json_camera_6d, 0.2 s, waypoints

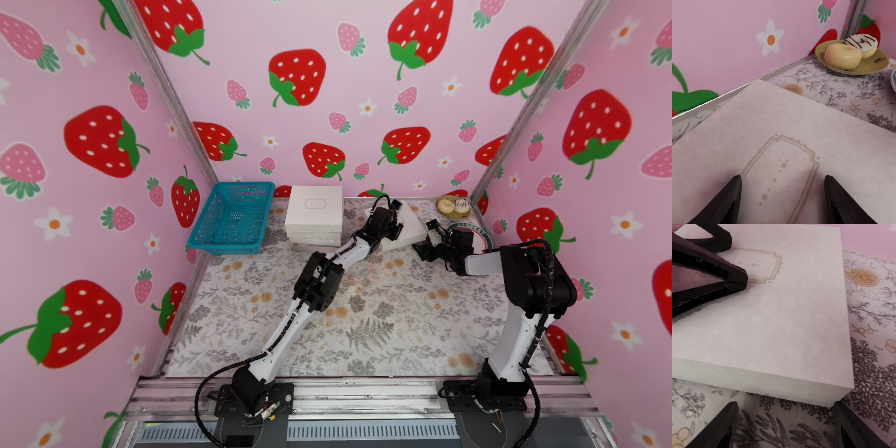R 340 74 946, -38 -22 90, 88 -37 28, 69. L 236 -10 970, 60 -29 75, 76 50 -41, 61. Camera 798, 0 -64 -77
{"right": {"position": [0.340, 0.074, 0.946], "rotation": [-0.270, -0.902, -0.336, 0.885, -0.370, 0.284], "gripper": 0.069}, "left": {"position": [0.236, -0.010, 0.970], "rotation": [0.253, -0.817, -0.518, 0.762, 0.498, -0.413], "gripper": 0.061}}

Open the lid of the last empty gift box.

{"right": {"position": [0.340, 0.083, 0.935], "rotation": [-0.271, -0.902, -0.337, 0.878, -0.375, 0.297], "gripper": 0.068}, "left": {"position": [0.234, -0.003, 0.975], "rotation": [0.267, -0.822, -0.503, 0.762, 0.499, -0.412], "gripper": 0.062}}
